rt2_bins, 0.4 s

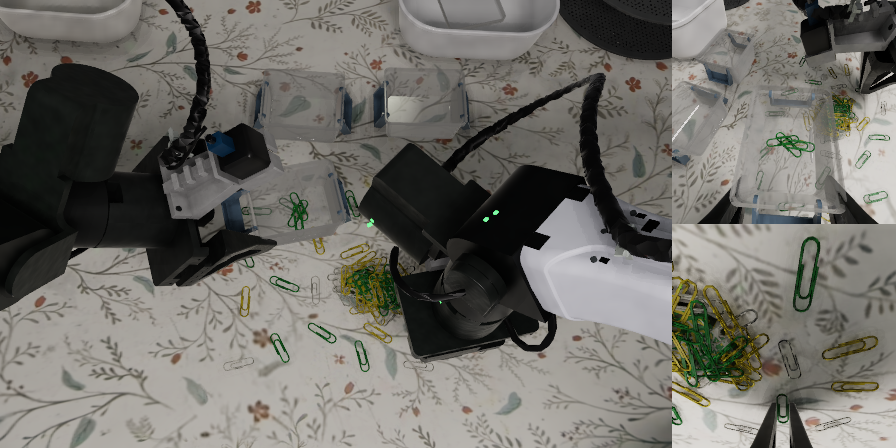R 166 -131 13, 0 0 -100, 21 -98 0, 9. L 251 40 74, 21 -78 -59, -96 -27 1, 56. Camera 3 3 704, 36 -5 -93, -1 -100 5

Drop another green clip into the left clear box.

0 130 130 144 136 128 129 255 128 128 128 128 128 128 216
